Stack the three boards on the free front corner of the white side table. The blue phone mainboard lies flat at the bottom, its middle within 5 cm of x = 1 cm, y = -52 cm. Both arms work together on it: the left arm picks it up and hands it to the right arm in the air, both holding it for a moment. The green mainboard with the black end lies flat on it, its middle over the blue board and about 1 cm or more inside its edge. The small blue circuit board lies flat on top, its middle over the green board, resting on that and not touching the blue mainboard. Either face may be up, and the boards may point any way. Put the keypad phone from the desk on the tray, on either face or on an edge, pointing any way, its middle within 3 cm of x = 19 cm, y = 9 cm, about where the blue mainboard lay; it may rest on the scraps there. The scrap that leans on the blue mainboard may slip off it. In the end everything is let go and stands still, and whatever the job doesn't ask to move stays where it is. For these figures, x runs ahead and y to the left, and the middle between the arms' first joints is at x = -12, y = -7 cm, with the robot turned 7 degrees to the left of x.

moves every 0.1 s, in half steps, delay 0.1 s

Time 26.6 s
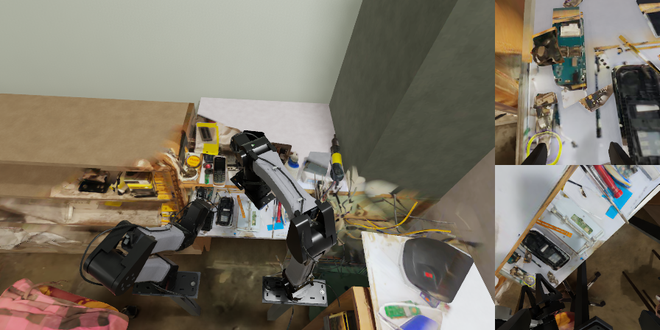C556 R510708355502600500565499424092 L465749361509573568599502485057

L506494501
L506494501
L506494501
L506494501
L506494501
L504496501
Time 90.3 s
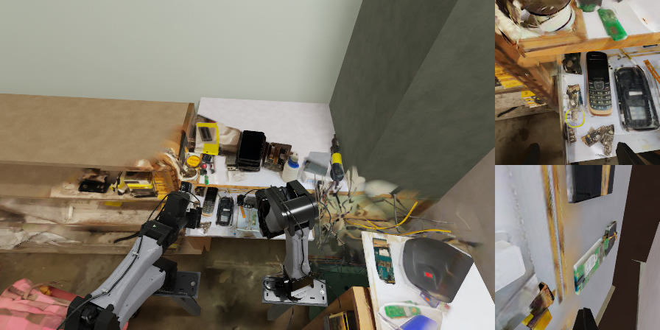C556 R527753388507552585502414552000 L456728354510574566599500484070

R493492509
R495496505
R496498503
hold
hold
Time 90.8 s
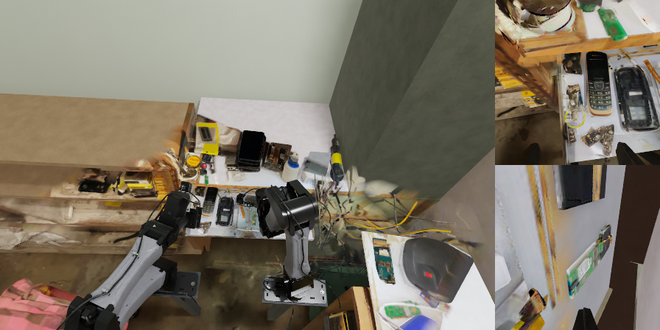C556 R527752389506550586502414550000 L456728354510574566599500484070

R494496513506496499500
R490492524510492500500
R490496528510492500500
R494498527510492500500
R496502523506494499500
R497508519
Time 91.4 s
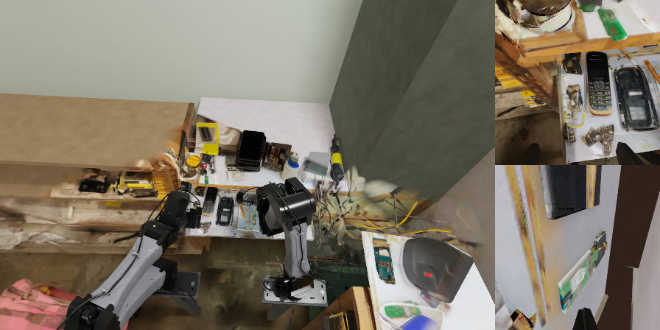C556 R526753393503547588501412547000 L456728354510574566599500484070

R497506519500496500500
R499506518
R500506512
R499510508
R499512508
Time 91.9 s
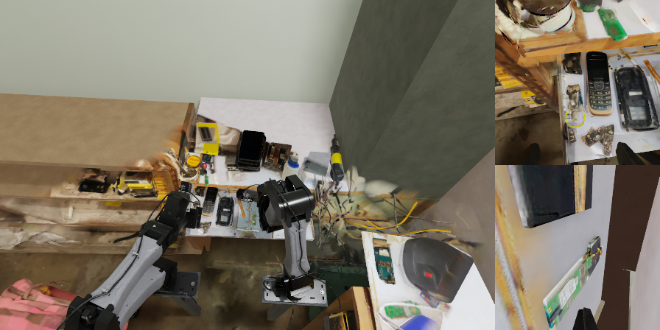C556 R526753397502545589500411545000 L456728354510574566599500484070

R502510510
R505510505
R506514497495502497500
R503516493
R503514493
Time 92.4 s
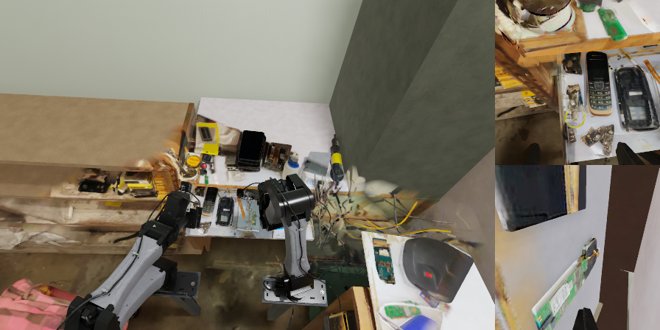C556 R526752399501545590501410545000 L456728354510574566599500484070

R503512495
R503508495
R501508496
R501508496
R503508495
R503508495
R503508495
R503508495
R503508495
R503508495
R503508495
R504506497
R504506497
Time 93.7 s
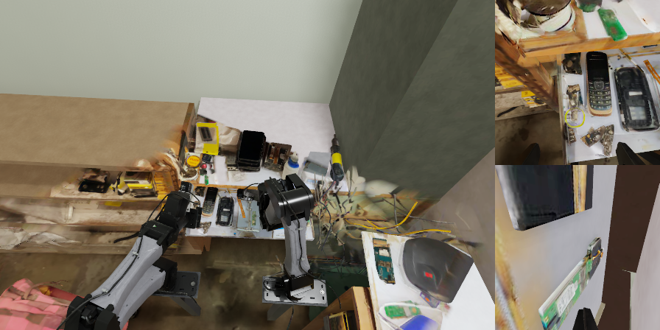C556 R526753399502545589500411545000 L456728354510574566599500484070

R504504497
R504504497
R504504497
R504504497
R504504497
R504502497
R504502497
R504504497
R504504497
R504504497
R501516496490502500500
R501528492484502501500
R500532490482502501500
R498530490482502503500
R498526488484502503500
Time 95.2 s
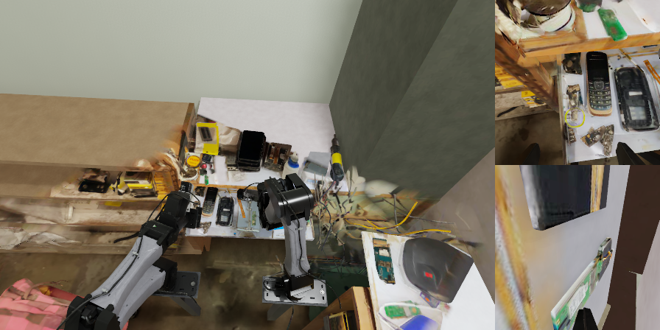C556 R526756398502550587499413550000 L456728354510574566599500484070

R496524487485502505500
R495524485485502505500
R497528480485502505500
R501524482486504502500
R505522481486506502500
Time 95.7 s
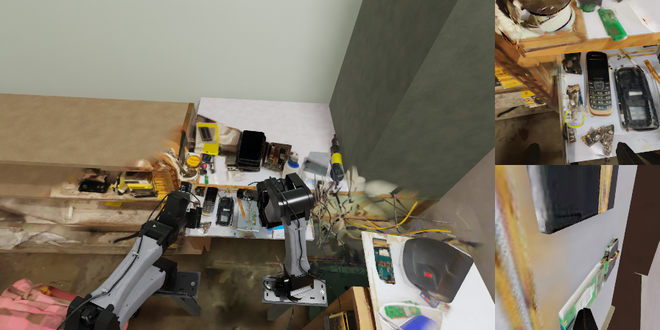C556 R526757399503552586500414552000 L456728354510574566599500484070

R514524477486514502500
R524526474484522503500
R532526470484528501500
R535526468484530501500
R538526463484530499500
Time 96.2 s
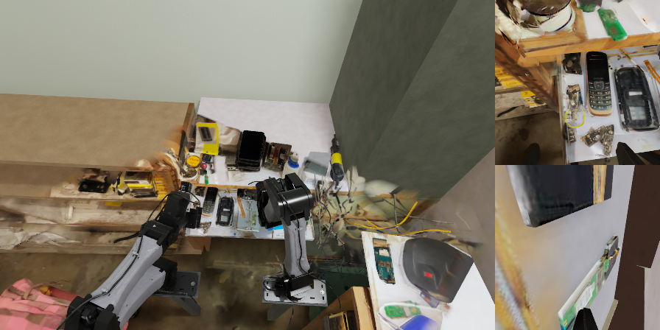C556 R528757398508552585505414551000 L456728354510574566599500484070

R538524461484530499500
R537524457482530499500
R537524453482530499500
R535524452482530499500
R533524452482526499500
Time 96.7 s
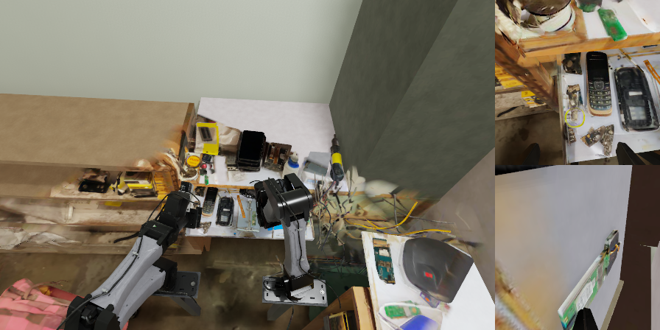C556 R532757397520552583514414550000 L456728354510574566599500484070

R527524455482522499500
R527522455482520499500
R525522453482520499500
R516520461484512499500
R505518469486504500500
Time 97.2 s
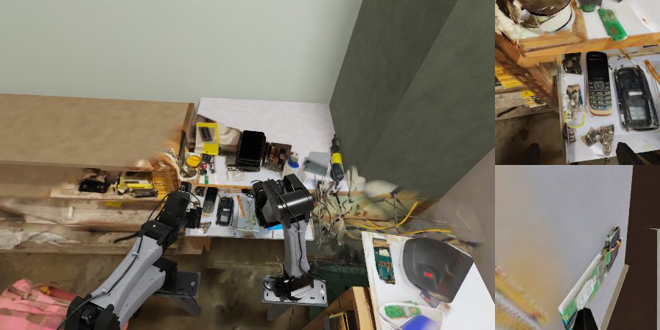C556 R536757394529553580520415549000 L456728354510574566599500484070

R503518471486502500500
R503518471486502500500
R503518471484500501500
R503518471486500500500
R503516471486500500500
R503518471486500500500
R503518471484500501500
R503518471484500501500
R503518471484500501500
R501518471486500500500
R502518473486500500500
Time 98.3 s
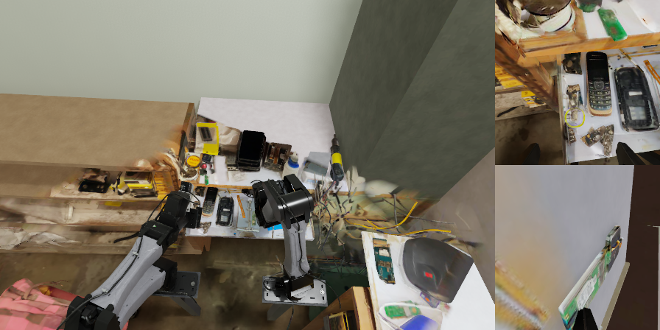C556 R536757394530553579520415549000 L456728354510574566599500484070

R504518473486502500500
R503518471486502500500
R503518471486500500500
R503518471486500500500
R503518471486500500500
R503518471486500500500
R503518471486500500500
R503518471486500500500
R503518471486500500500
R502518473486500500500
R502518475488500500500
R501516482490500500500
R499516484490500500500
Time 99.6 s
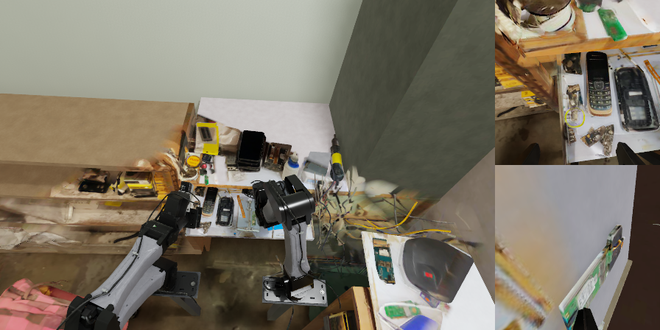C556 R536757393530555578521416550000 L456728354510574566599500484070

R499516484490500500500
R499516484491498497500
R499516484491498497500
R500516486491498497500
R488512488494484499500
R476506490496470499500
R475508482493458497500
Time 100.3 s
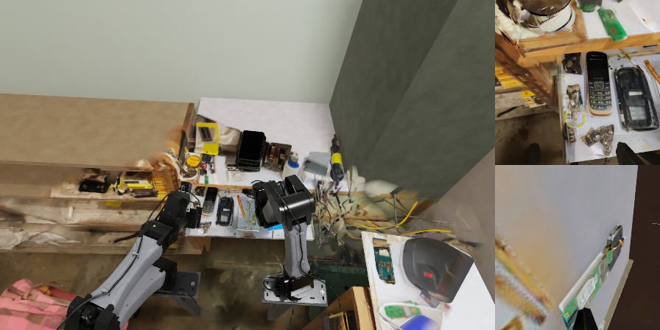C556 R536757392529555578521416551000 L456728354510574566599500484070

R472508480494450499500
R476508478494452499500
R480510475492456499500
R479514473489464498500
R479516473489474498500
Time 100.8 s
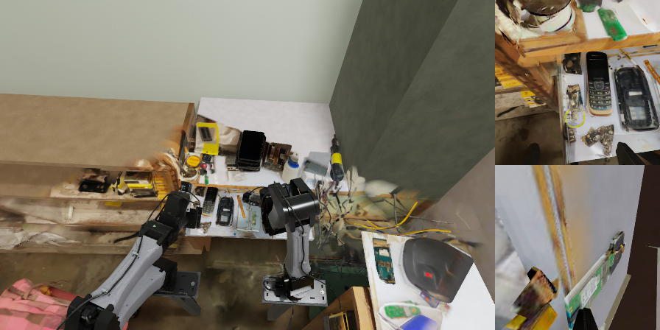C556 R534757388513556582510417555000 L456728354510574566599500484070

R481518473489480498500
R484518476489484498500
R486518476489486498500
R485520472489486498500
R483520470488488498500
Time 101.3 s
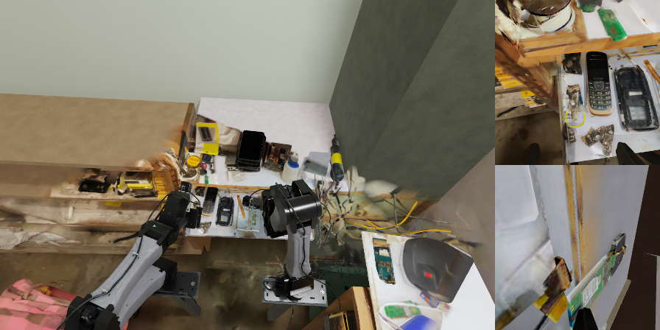C556 R533757386509557582507418557000 L456728354510574566599500484070

R486518474489488498500
R488518480489490498500
R491516483491492497500
R491516483491492497500
R491516485491492497500
R491518483491492497500
R491518483491492497500
R491518483491492497500
R491518483491492497500
R491516483491492497500
R491516485491492497500
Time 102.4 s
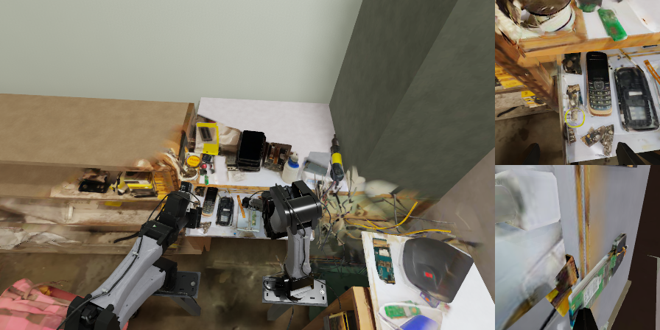C556 R532757385508558581506418557000 L456728354510574566599500484070

R492514487492492499500
R494514489492494499500
R494514489492494499500
R499504494498502498500
R506492499502512498500
R505480503508512497500
R504468512514512498500
R504466522516510497500
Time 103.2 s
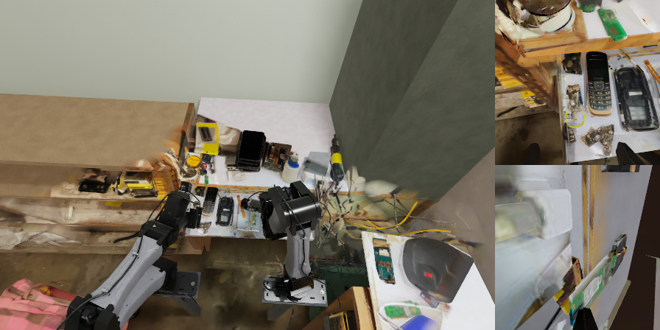C556 R531757384509558581505418558000 L456728354510574566599500484070

R503464530518508499500
R503466540518508501500
R502468550519508503500
R501474557517508503500
R504482558515508504500
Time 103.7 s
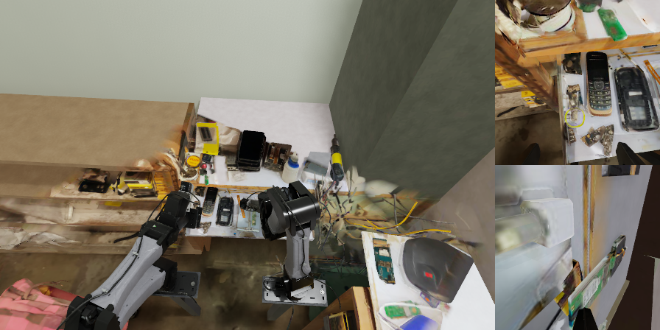C556 R531757385509557582504418557000 L456728354510574566599500484070

R506496546511508502500
R504504536507508503500
R507510527503508504500
R509518517497508505500
R510524509492508503500
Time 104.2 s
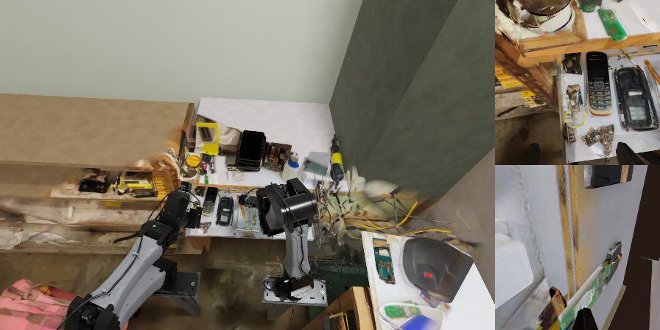C556 R530757389510556582505417556000 L456728354510574566599500484070

R511528502490508504500
R512528502490510502500
R516526501492512501500
R516526489488512500500
R516528473486514498500
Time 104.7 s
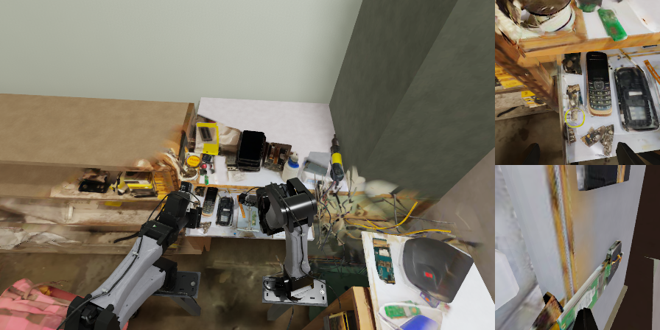C556 R529757389510556582507417556000 L456728354510574566599500484070

R512530462482512499500
R514530451477514498500
R512532439473512498500
R510532436471510499500
R510532436471508499500
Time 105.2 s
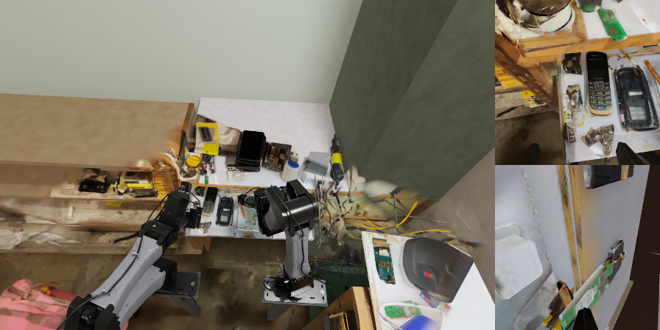C556 R529757386512559580511419558000 L456728354510574566599500484070

R510534438471508499500
R511534445475508498500
R510532450477506498500
R508530452477506498500
R508528450477504498500
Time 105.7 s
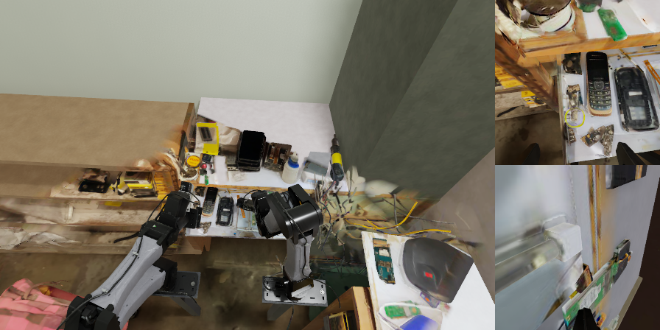C556 R528757380512564576513423563000 L456728354510574566599500484070

R509528456477504498500
R509524468484502499500
R505518479489500498500
R505518481489500498500
R505518481489500498500
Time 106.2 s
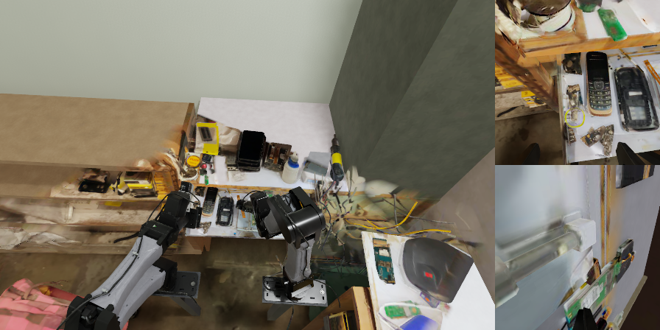C556 R528757378513566574513425565000 L456728354510574566599500484070

R505518481489500498500
R505518481489500498500
R505518481489500498500
R505518483489500498500
R505518483491500497500
R505518483491500497500
R506520475489502498500
R507520466488502498500
R507520466488502498500
R506520464488500498500
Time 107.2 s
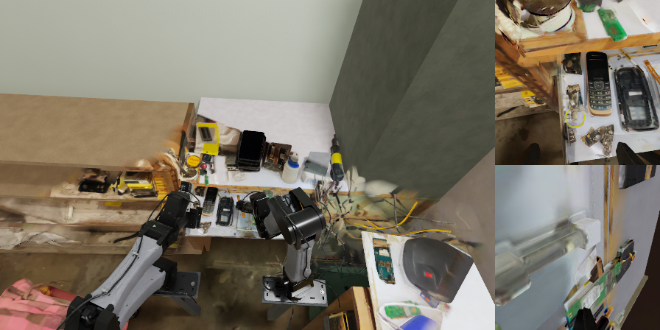C556 R527757377512567573513426566000 L456728354510574566599500484070

R507520466488500498500
R507520466488500498500
R507518466488500498500
R505516467488500498500
R505516471489500498500
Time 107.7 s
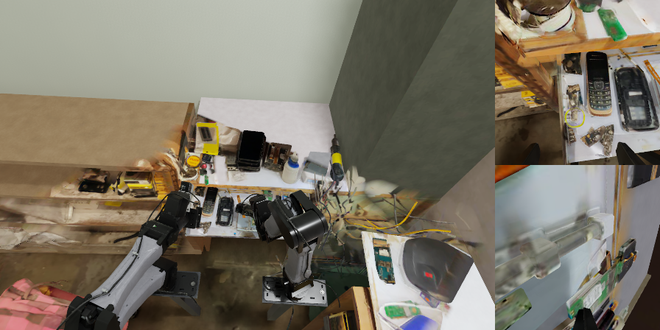C556 R527757374512568572512427567000 L456728354510574566599500484070

R505516479491500497500
R504514485493500497500
R504514487493500497500
R504514487493500497500
R504514487494500499500
R504514487494500499500
R504514487494500499500
R504514487494500499500
R504514487494500499500
R504514487494500499500
R508508487491502497500
R510502486491506497500
R510494484495512505500
R510486488498518512500
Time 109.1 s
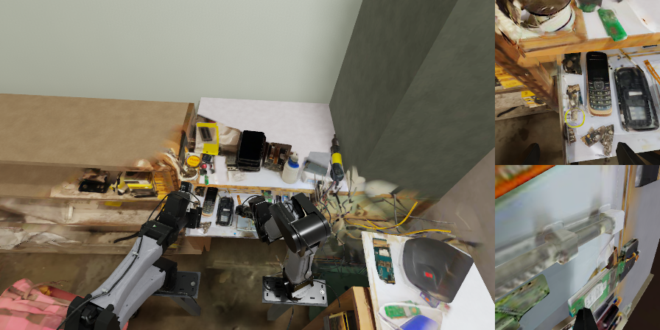C556 R527757371512570571512428569000 L456728354510574566599500484070

R507474493506526521500
R502462498513534530500
R495460509518532534506
R490456524524530535506
R489456534528528534507
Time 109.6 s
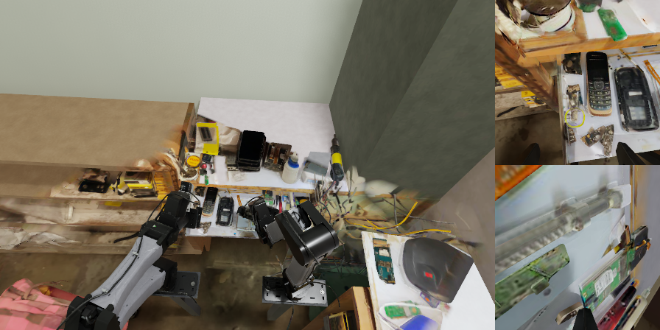C556 R528757365513574565528434570001 L456728354510574566599500484070

R486454539530526534506
R485452541533530537506
R483450541534534543505
R483450541536538547507
R483450541537540549505
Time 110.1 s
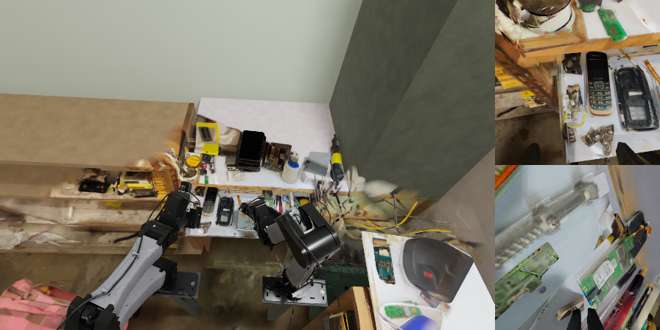C556 R529757364513574566547437562009 L456728354510574566599500484070

R483452541537540551507
R485452541537542551505
R486452539537542551507
R484452539535542549505
R484452539535542549507
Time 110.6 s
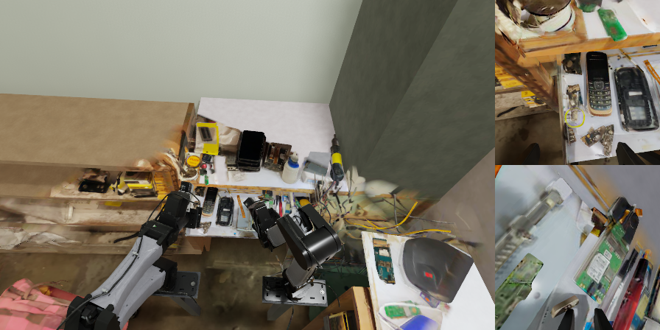C556 R528757363512573567572447545020 L456728354510574566599500484070

R486452539535542549505
R488454537535544549507
R488454535535544549505
R488454535537544549507
R488454535535544549505
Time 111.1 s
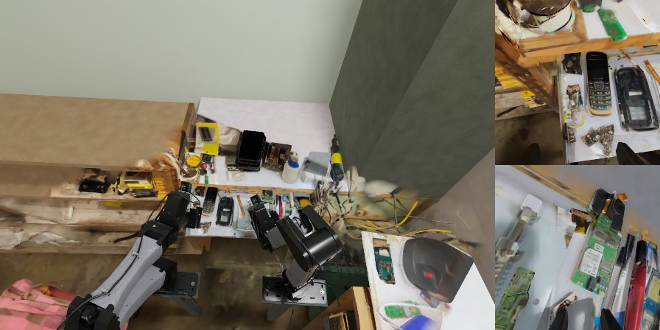C556 R528757362512572569590462523030 L456728354510574566599500484070

R490454536535544549507
R488454537535544549505
R490454536535542549507
R488454537536542547505
R488454537533536541505
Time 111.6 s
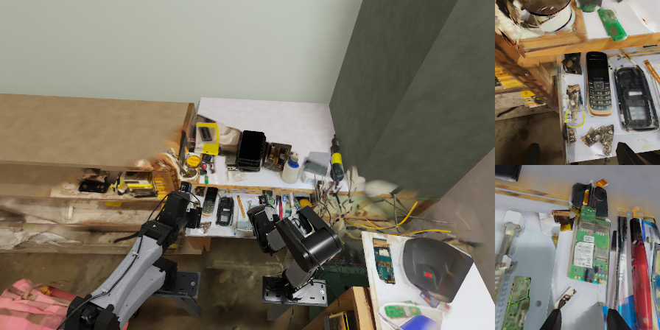C556 R527757360513571569598482500041 L456728354510574566599500484070

R486454539532530535500
R489452542530520523500
R489452542529512515500
R489452544528508511500
R489452544528508510500
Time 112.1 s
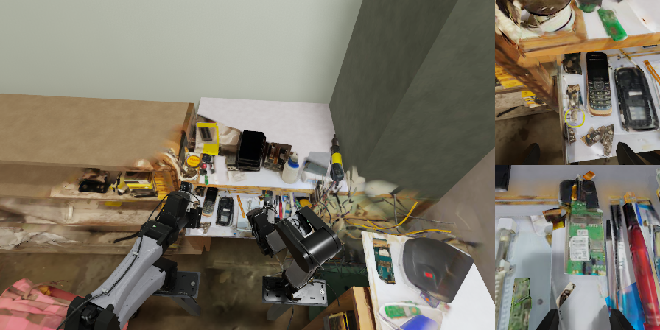C556 R527758359513571569599492490045 L456728354510574566599500484070

R489452544528508510500
R490452546528508510500
R490452546528508510500
R490452546528508510500
R490450546528508510500
R490450546528508510500
R490452546528508510500
R490452546528508510500
R490452546528508510500
R490452546528508510500
R490452546528508510500
R489452544528508510500
R489456540524506510500
R488462535520504509500
R489468530518504509500
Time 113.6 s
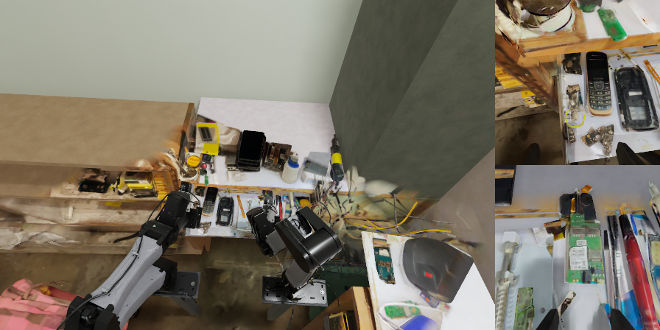C556 R527756361513568572599494488045 L456728354510574566599500484070

R489470530517504507500
R489470528515502508500
R489472528515502508500
R488474526515502508500
R488474526513502508500
